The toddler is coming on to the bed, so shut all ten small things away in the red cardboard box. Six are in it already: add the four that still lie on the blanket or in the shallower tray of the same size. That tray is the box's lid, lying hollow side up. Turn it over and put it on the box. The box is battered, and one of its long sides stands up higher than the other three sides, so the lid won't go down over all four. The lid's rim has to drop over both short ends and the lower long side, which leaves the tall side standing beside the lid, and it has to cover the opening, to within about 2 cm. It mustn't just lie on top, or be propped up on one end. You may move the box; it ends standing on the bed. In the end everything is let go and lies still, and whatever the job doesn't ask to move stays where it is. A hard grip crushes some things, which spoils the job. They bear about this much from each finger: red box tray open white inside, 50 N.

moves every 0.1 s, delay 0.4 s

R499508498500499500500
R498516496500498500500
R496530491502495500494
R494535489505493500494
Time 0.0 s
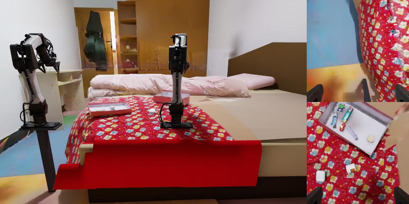C515 R545532563498589546600502502094 L319530556499589546600500502094

R492545487508490500491
R492551490510488500494
R491556492511486500491
R490557494512485500494
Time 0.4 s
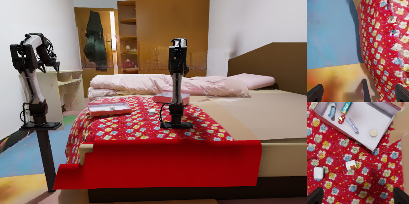C515 R544542560496591540600502503091 L319530556499589546600500502094

R491549498512486500493
R492541501512487500500
R494527506512489501500
R494518507511491501500
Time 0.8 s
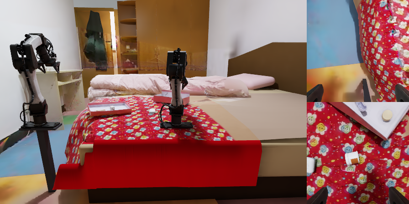C515 R542564551492592539599503513080 L319530556499589546600500502094

R496505509510493501500
R496496509508495501500
R497492508507496501500
R497493506505497501500
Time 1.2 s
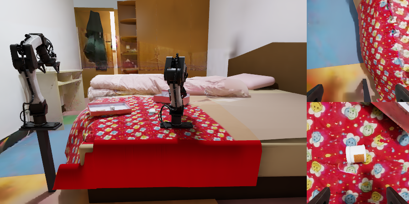C515 R540581547488590541597503522075 L319530556499589546600500502094

R497494505505498501500
R497494504504498502500
R497495503504498502500
R498497502
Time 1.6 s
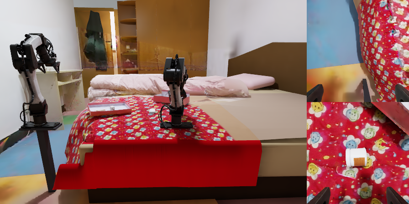C515 R539583548487589545597501526075 L319530556499589546600500502094

R498499501
hold
hold
hold
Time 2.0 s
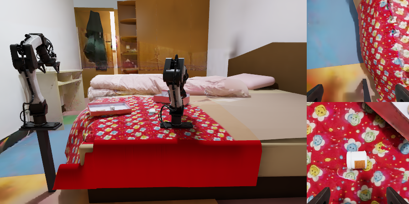C515 R539581549485587547596501527075 L319530556499589546600500502094

hold
hold
hold
hold
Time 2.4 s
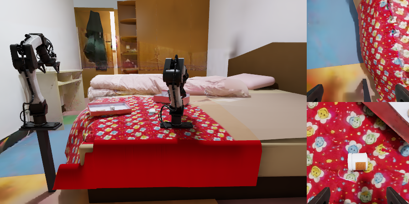C515 R538581549484586548596502528075 L319530556499589546600500502094

hold
R500509502
R499518505
R497531509499500499494
R497537514500500499494
R497535519501501499494
R499532522501503498500
R501522524503503498500
R502516524504503497500
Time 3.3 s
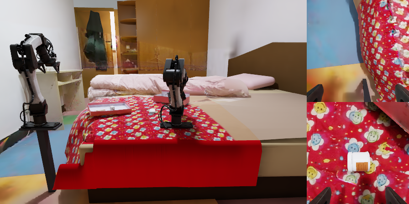C515 R537587549483586548596502529071 L319530556499589546600500502094

R503512521504504498500
R502511517503503498500
R502508511502503498500
R502504507501503498500
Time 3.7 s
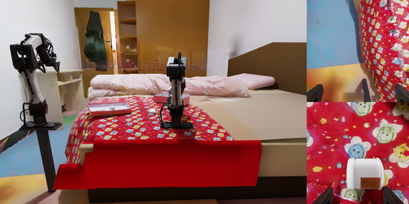C515 R535599553482588544595504531067 L319530556499589546600500502094

R502502505500503498494
R502503503499503498494
R502504501499503499488
R502504500498503499488
